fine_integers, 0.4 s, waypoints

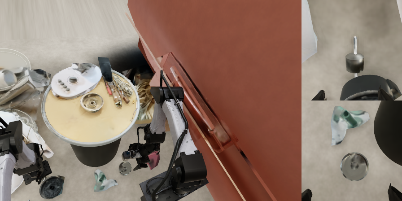R 204 -198 171, -1 53 -85, 100 -7 -5, 88. L 329 242 100, 12 13 -99, 16 -98 -11, 62. Camera -1 25 1136, 44 -41 -80, -42 -88 22
20391,-19753,17054,-19659,-18136,-5169,8843,32929,24162,9966,-30096,-2302,-1899,6244

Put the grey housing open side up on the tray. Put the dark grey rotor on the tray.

20739,-18730,11384,-19010,-18609,-5778,8922,32916,24188,9720,-30153,-2332,-1949,6478
